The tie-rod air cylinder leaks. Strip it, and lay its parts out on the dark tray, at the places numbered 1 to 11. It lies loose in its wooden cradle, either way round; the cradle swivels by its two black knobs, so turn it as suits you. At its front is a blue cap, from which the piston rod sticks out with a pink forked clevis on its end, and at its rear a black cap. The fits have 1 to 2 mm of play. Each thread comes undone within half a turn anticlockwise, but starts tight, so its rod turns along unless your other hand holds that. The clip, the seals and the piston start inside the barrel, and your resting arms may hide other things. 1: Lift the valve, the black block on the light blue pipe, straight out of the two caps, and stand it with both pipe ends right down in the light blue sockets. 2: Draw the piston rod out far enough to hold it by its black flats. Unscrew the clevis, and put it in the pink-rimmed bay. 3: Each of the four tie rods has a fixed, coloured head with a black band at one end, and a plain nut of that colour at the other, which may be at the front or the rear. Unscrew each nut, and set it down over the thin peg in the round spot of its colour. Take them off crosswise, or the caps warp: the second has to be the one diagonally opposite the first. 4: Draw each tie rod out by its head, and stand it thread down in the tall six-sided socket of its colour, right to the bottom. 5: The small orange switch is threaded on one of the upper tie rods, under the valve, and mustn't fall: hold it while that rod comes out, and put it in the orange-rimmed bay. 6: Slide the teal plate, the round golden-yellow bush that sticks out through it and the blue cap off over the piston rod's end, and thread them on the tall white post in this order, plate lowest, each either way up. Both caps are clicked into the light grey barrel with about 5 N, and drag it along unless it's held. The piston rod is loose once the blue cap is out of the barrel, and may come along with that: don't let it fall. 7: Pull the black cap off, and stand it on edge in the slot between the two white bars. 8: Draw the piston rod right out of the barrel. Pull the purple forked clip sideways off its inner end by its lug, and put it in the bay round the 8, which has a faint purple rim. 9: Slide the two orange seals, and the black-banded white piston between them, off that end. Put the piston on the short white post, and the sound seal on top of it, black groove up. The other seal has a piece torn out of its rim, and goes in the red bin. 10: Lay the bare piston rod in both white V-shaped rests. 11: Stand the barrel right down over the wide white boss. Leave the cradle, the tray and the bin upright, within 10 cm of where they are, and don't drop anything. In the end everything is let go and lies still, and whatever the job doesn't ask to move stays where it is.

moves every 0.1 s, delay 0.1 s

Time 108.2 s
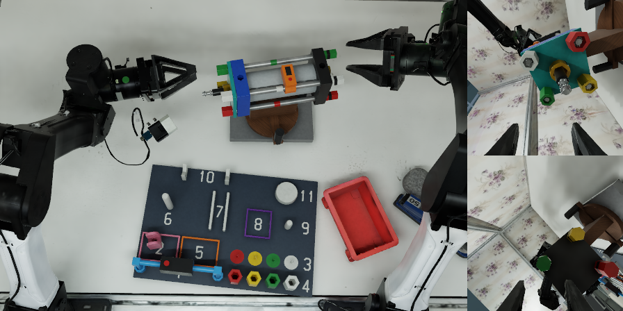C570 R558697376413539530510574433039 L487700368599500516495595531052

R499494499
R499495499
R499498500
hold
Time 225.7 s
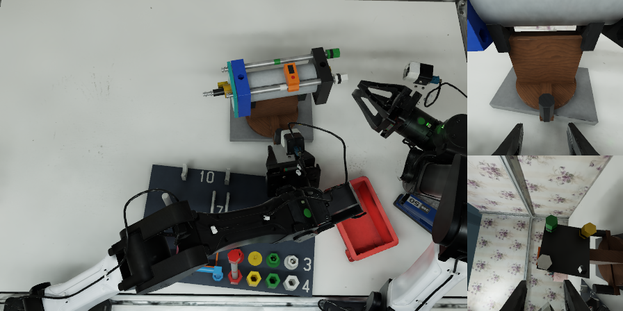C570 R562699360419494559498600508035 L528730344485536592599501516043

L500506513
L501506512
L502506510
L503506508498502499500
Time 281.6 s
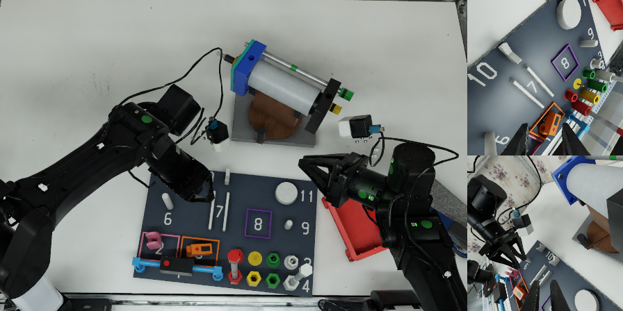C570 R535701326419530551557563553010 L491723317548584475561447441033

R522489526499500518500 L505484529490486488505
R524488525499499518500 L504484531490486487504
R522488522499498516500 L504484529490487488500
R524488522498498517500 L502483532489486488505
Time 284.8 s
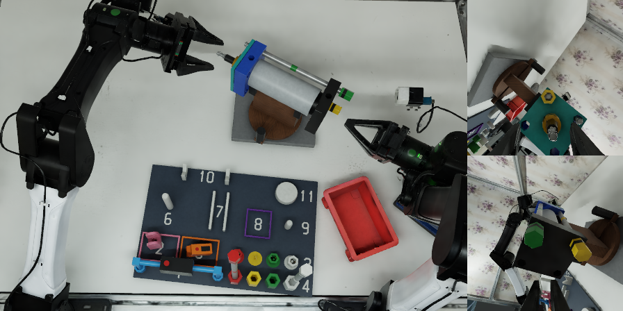C570 R557706346414500551516595526010 L497710384590544497538426555048

L511506501497500496500
L509504500497501496500
L507501500499501496500
L505501500499502496500
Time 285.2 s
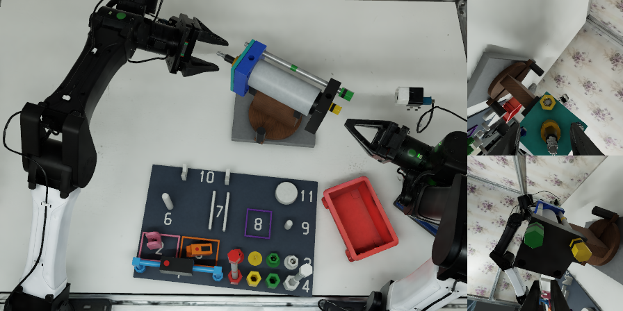C570 R557706346414500551516595527009 L499711384590543498536427558048

L504502500500502497500
L503502499500502497500
L503502499500502497500
L503502499500502497500
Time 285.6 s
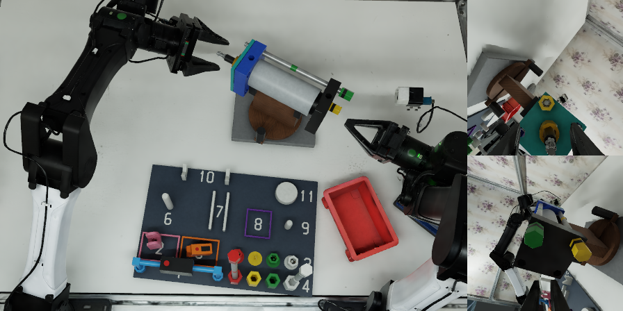C570 R557706346414500551516595526009 L499711385591542498535427558048

L502503499
L501503499
hold
hold
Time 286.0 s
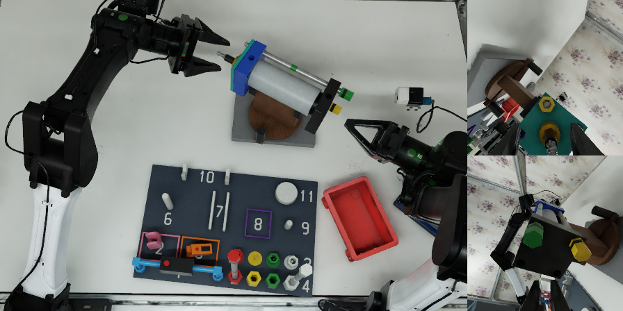C570 R557706346414500551516595526009 L500712385592540496534426558048

hold
hold
hold
hold
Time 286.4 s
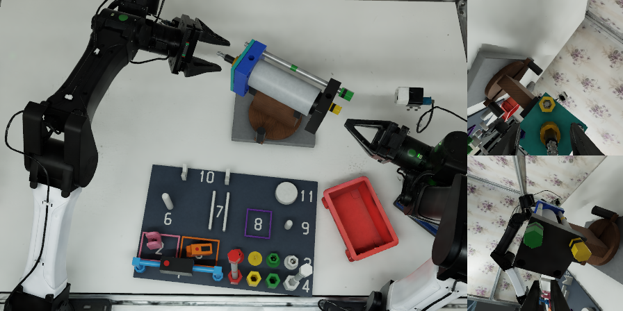C570 R557706346414500551516595526009 L500712385592540496534426558048

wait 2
R496500501 L504501500
R493500503502501499500 L508503500502500499500
R491500504503501499500 L512504501503500499500
R489500505504501498500 L513503501504500499500
R488500505505501498500 L514497504506500498500
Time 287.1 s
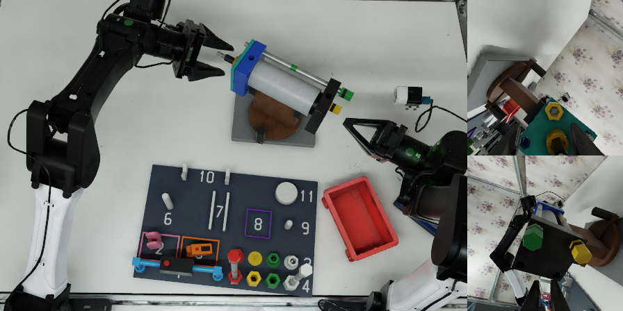C570 R556706346414500551516595526009 L502715383592539495535426558048

R489499506505501498500 L513497506506500498500
R489499506506501498500 L512497506506499498500
R490499506506501498500 L511498506505499498500
R492498505506501498500 L507500505504498499500
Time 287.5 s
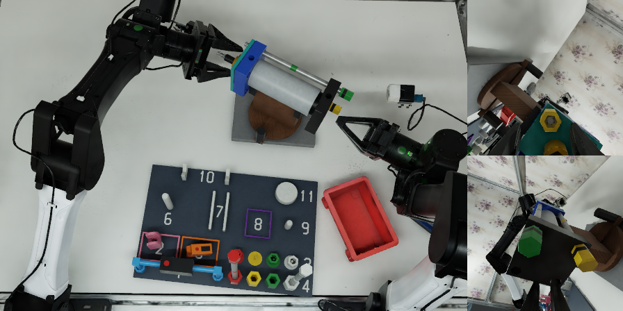C570 R553707348414500551517594528009 L507715383593537495534423554048

R493497505506501498500 L507498506504498499500
R493496504506501498500 L507498506504498500500
R492497505505501498500 L507496507504498500500
R491497505505501498500 L505497506504498500500
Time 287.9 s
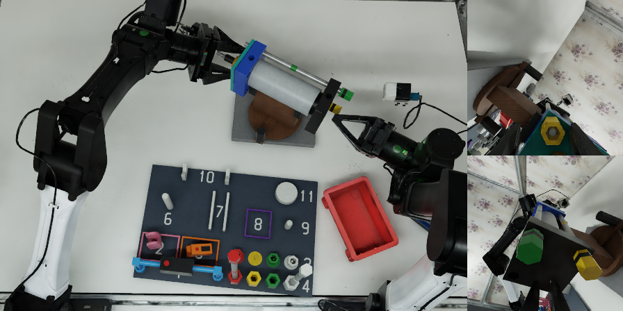C570 R551707349414500552519593531009 L509716383593536495533421552048

R490498505506501498500 L503498506503498500500
R492498505505501498500 L500499506502498501500
R495498504504500498500 L499499506
R497497503504500499500 L499500506
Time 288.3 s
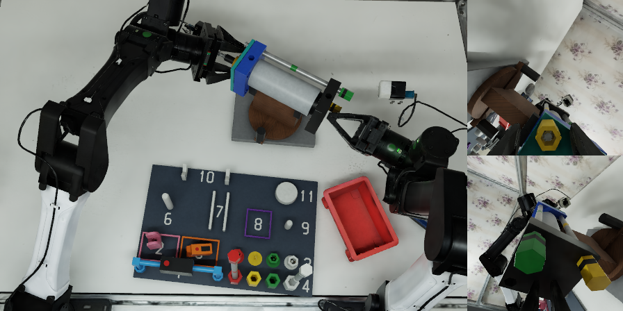C570 R549707350415500552520592533009 L511716383594535496532420551048

R498498502 L499500506
R498499501 L499499505
R497499500 L499499504501498501460
R497498500 L499499503500499500460
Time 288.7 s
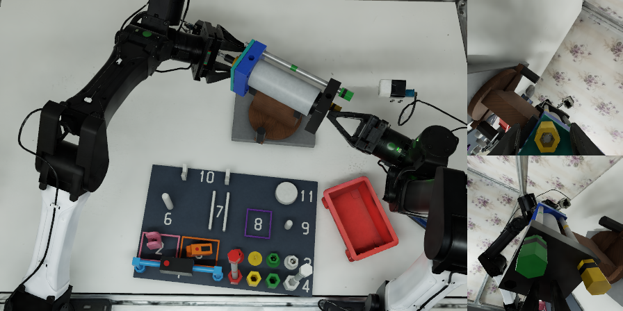C570 R549707350415500552521592535009 L511716384593536497532420550039

R498498500 L499499502500499500471
L499501500499500500481
L499501500500500500481
L499501500500500500481
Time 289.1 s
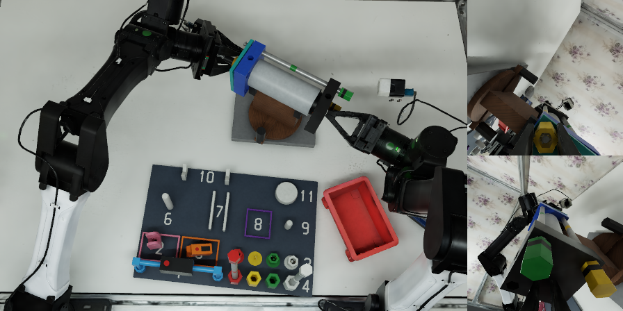C570 R549706350415499552521591536009 L511716384593536498532420550021

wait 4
R497501501 L503500497
R495501501 L505500495499502500490
R493500502 L507500493
R493499502500499500500 L509499491499503499490
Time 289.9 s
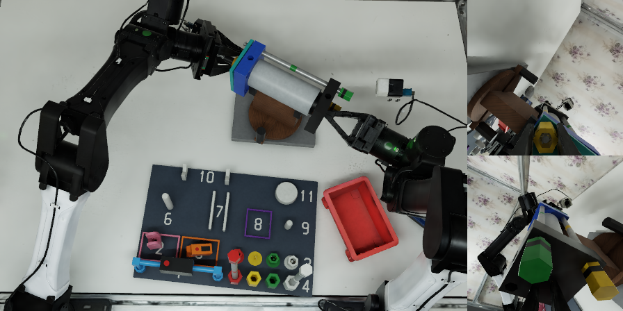C570 R548706350414499552521591536009 L511716384593536498532420550021

R492499503 L512499489499504499490
R491499503 L514498486499505498490
R493500502 L513498487499505498490
R493500502 L515498485499506498490
